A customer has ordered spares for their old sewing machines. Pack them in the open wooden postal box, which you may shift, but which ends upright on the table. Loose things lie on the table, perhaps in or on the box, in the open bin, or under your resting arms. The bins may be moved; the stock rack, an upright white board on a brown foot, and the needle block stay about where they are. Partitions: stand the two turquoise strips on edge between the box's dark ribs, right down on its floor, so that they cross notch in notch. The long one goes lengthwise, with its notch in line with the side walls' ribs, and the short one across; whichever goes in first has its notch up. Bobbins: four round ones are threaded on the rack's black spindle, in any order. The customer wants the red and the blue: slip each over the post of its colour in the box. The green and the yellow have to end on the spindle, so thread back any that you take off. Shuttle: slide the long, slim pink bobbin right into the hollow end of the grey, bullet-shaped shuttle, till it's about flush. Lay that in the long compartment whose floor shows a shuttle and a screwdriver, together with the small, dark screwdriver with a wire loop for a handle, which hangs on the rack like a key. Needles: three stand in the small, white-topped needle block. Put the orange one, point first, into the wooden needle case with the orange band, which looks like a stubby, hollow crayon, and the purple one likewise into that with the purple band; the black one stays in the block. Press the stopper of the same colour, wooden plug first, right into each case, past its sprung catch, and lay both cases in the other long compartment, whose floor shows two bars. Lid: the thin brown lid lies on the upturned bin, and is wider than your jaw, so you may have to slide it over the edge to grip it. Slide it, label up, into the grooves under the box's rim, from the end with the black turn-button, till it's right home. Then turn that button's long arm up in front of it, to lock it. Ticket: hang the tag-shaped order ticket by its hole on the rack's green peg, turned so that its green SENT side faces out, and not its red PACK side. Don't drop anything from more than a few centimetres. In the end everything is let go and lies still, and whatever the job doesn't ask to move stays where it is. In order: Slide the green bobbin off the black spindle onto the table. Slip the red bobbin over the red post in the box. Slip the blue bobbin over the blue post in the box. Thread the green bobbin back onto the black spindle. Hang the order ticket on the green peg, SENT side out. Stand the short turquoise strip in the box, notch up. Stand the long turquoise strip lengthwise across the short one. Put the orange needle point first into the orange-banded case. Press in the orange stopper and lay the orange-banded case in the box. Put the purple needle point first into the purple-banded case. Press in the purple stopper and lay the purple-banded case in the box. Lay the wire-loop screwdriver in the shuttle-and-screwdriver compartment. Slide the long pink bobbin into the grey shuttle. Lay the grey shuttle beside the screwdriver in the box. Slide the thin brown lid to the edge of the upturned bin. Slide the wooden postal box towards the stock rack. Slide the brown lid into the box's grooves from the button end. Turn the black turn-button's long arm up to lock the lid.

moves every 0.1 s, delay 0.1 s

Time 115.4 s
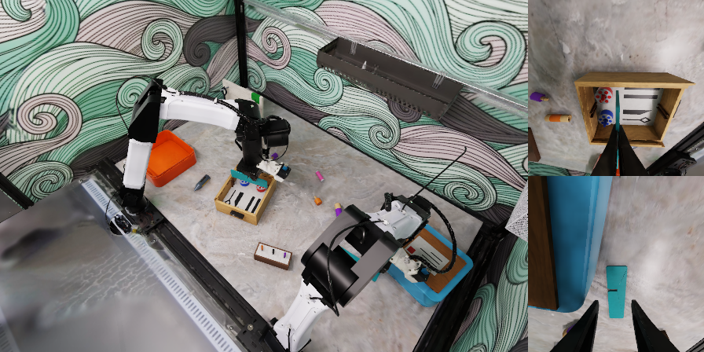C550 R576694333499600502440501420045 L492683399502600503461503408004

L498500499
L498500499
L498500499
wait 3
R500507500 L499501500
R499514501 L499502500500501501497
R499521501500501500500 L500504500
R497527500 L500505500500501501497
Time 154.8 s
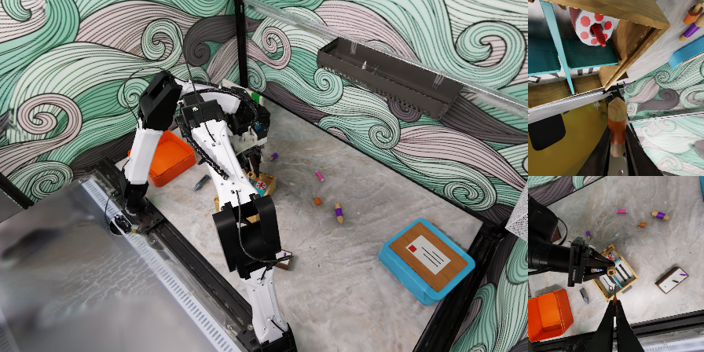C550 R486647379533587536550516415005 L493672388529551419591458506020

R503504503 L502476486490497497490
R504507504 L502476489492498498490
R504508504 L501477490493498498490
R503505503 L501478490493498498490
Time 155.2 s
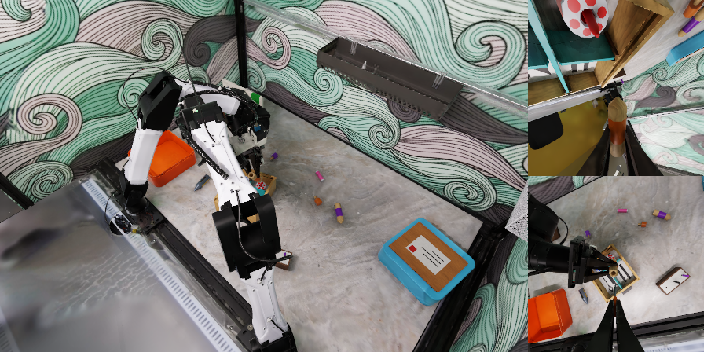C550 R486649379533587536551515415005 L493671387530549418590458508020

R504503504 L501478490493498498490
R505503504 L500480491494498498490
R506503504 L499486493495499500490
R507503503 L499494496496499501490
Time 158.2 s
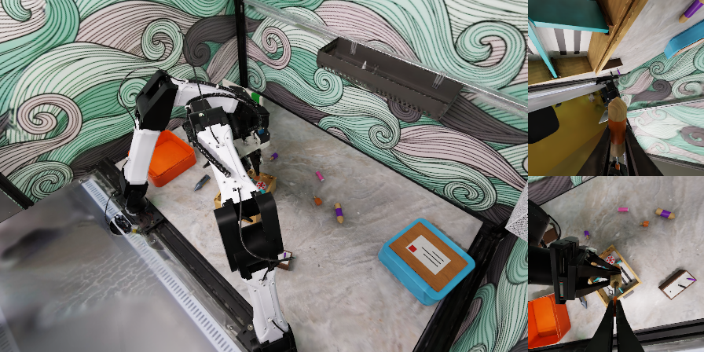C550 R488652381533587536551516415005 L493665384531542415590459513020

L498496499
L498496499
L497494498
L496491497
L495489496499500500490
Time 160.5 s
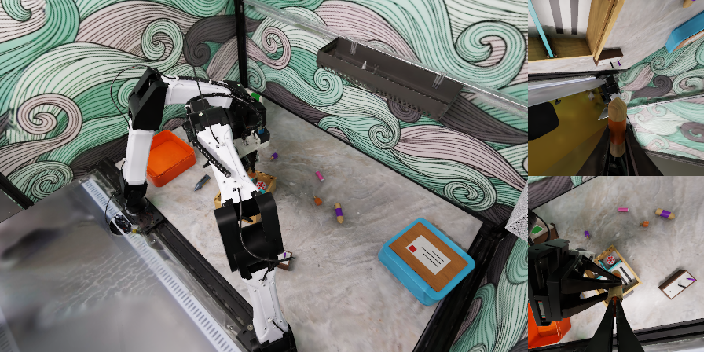C550 R488652381533587536551516415005 L491658381531541414590459513020

L500502500
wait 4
R500501500500500500514
R500500500500500500513
R500500500500500500511
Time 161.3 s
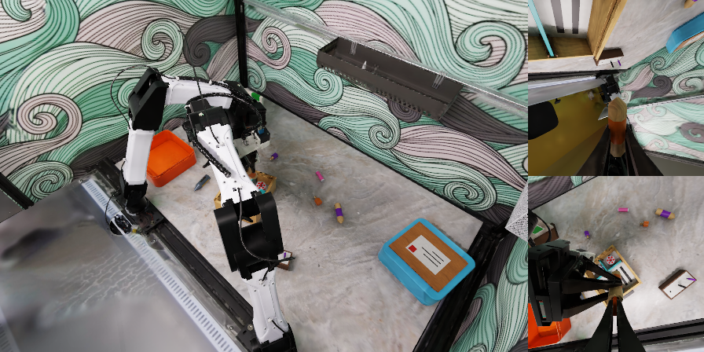C550 R488652381533587536551516415017 L490658381531541414591460513020

hold
hold
hold
hold
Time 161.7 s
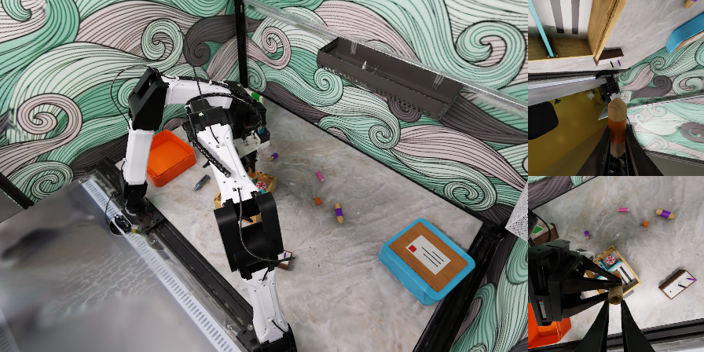C550 R488652381533587536551516415017 L490658381531541414590460513020

hold
R497493496
R493486492
R493481484500498500500
R493483477500496499500
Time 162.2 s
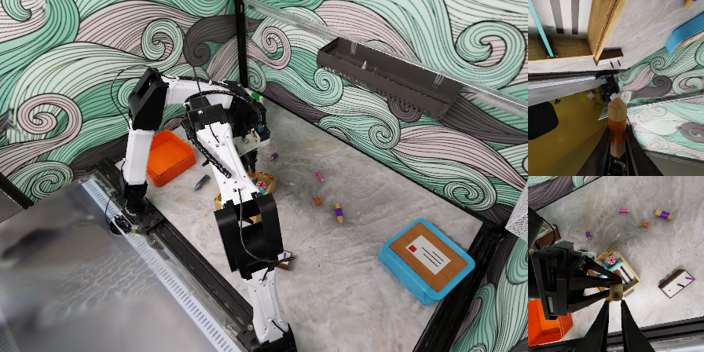C550 R487648380532587538551518416017 L490658381531541414590459513020

R502495467501492499500
R512504460503488499500
R512505472503490499500
R512508489505486500500
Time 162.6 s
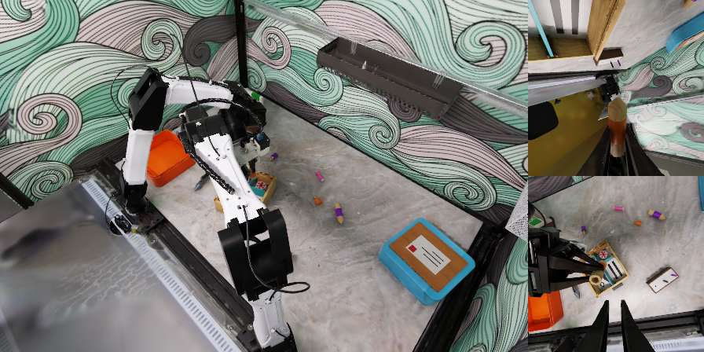C550 R490648366531587539558515420017 L490658381531541414590459513020

R514517500505482500500
R524531502502477498507
R528527508504473498507
R514513516506477499500
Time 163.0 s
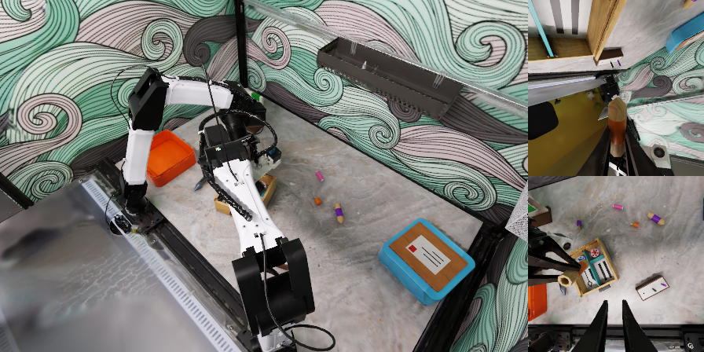C550 R499656363526587543570514430023 L490658381531541414590459513020

R512514518506475499500
R514518519506473498500
R512517513504478499500
R517516513505476498507
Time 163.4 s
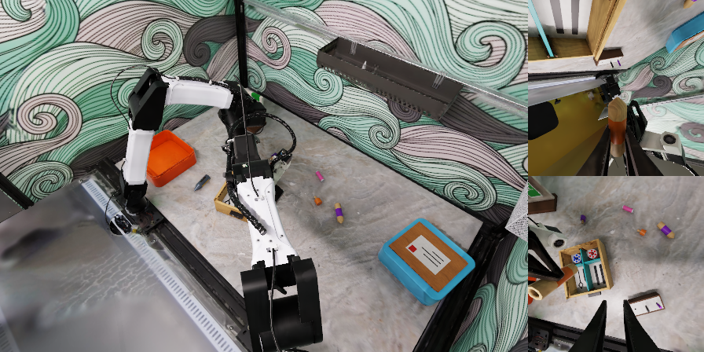C550 R508662364519586547582512444024 L490658381531541414590459513020

R517515516507473498507
R512514512506477499500
R516515513506476498500
R516515515507473498500
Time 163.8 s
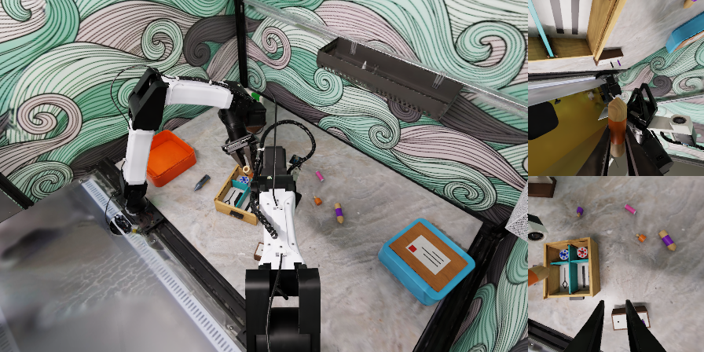C550 R514668365511586550591511460030 L490658381531541414590459513020

R511514513506477498500
R516517512506476498506
R517520514506473497506
R513520512504477498500
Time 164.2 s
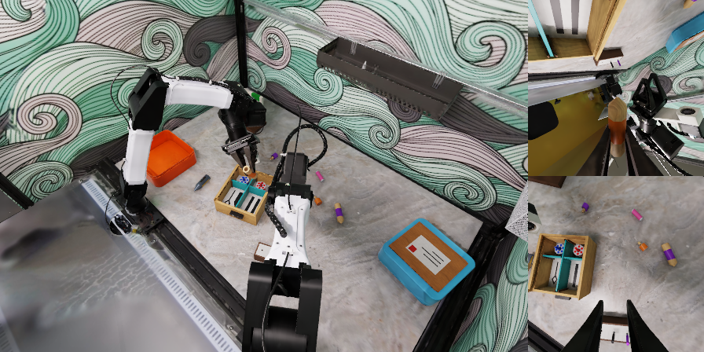C550 R523672367504584554597509478035 L490658381531541414590459513020

R516524510504476498500
R517524511505473498500
R512520510505476499500
R517523509505476498506
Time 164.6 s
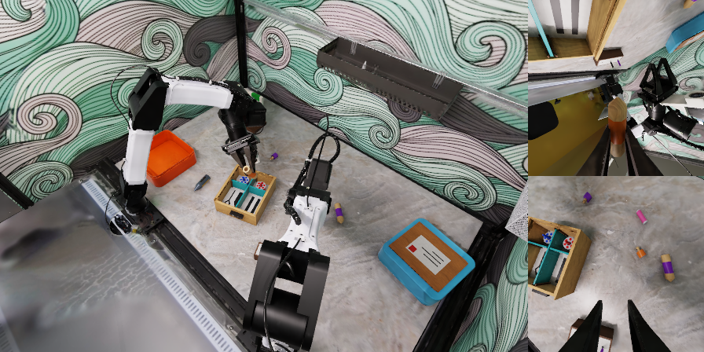C550 R532679367497585553600507494035 L490658381531541414590459513020

R517522510506473498506
R512518510506477498500
R517516518506478498500
R518511528507476497500
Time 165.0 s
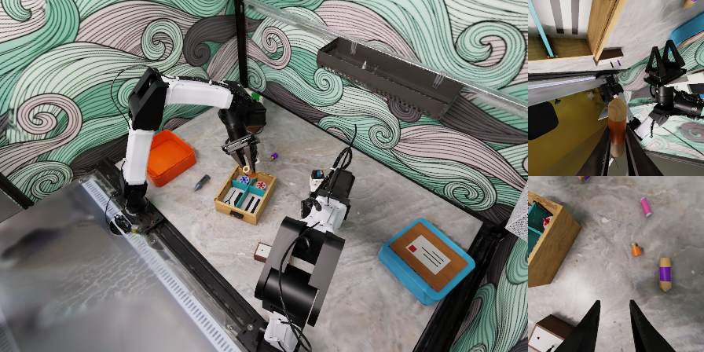C550 R539687367490586550599505512040 L490658381531541414590459513020

R518510531507477498500
R516512528505481499500
R507510523504485501500
R502507522504487502500
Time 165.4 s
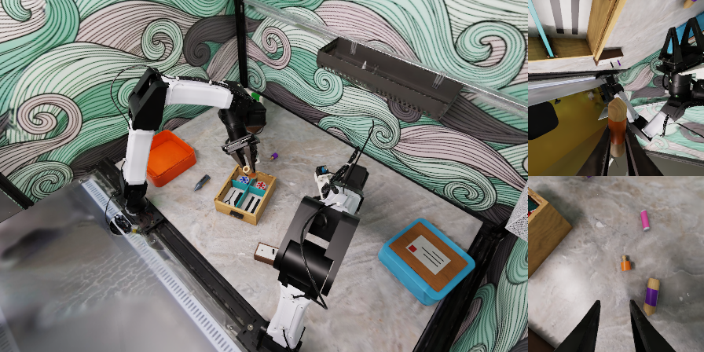C550 R546691377485585551596499529040 L490658381531541414590459513020

R501507518503489503500
R500507514502491503500
R499507511501493504500
R497507508501494504500
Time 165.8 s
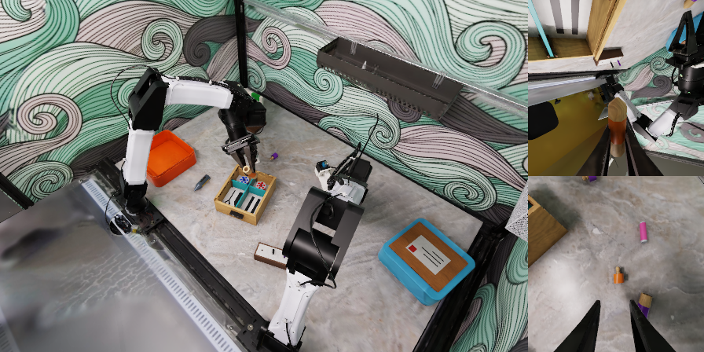C550 R549691382483584551593497536040 L490658381531541414590459513020

R497507508501495504500
R497507508501495505500
R498507509501495505500
R497507508501495505500
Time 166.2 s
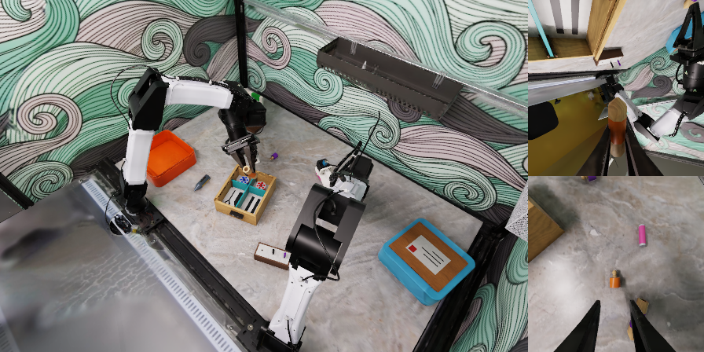C550 R550692385482585550592497539040 L490658381531541414590459513020

R496506505501496505500
R495505502501497505500
R494505501501498505500
R495505501501498505500
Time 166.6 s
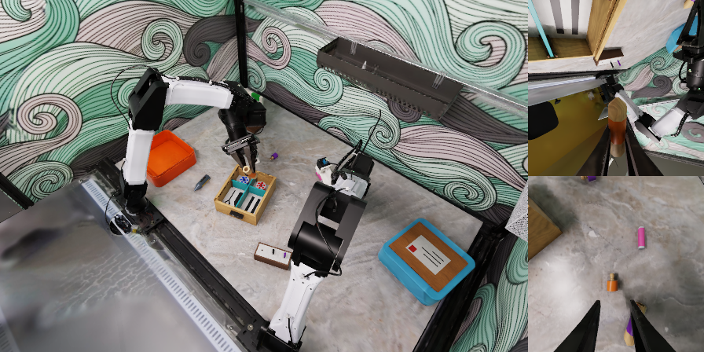C550 R550693386481585550592497540040 L490658381531541414590460513020

R495505501501498505500
R495505501501498505500
R495504501501498504500
R497502501501499503500
R498500501
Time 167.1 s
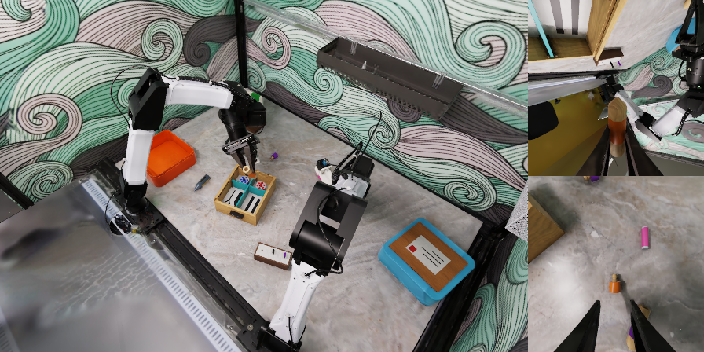C550 R549694386477584550591500541040 L490658381531541414590460513020

hold
hold
hold
hold
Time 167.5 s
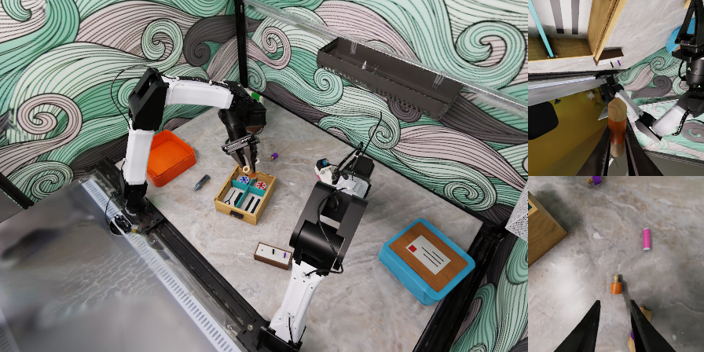C550 R549694386476583550591501542040 L490658381531541414590460513020

R500507502
R498513505501499499500
R498519506
R497520505
R497517502
R496516500
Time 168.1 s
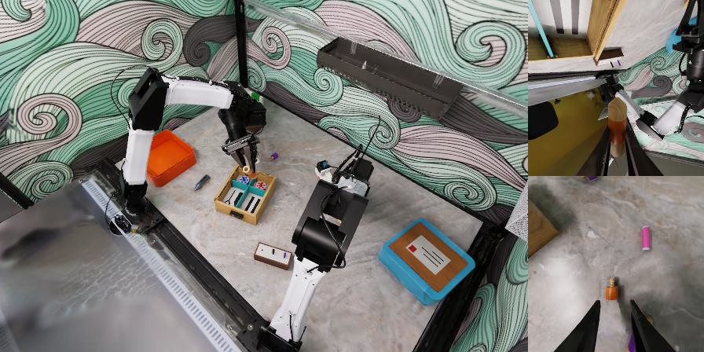C550 R550698388477583551591500542040 L490658381531541414590460513020

R495514500
R495515500
R494513499
R493513499
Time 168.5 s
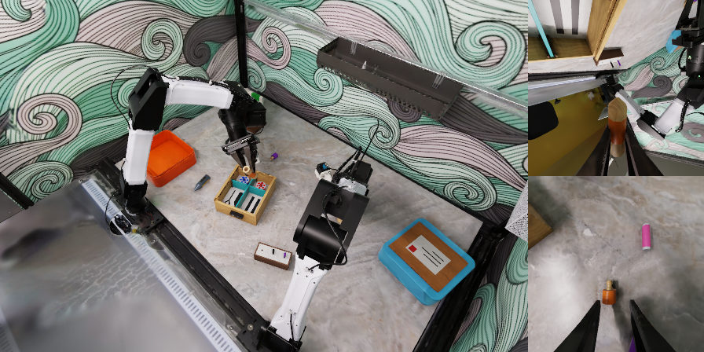C550 R550700389477582552591499542040 L490658381531541414590460513020

R493513499
R492514499
R493513498
R493510497
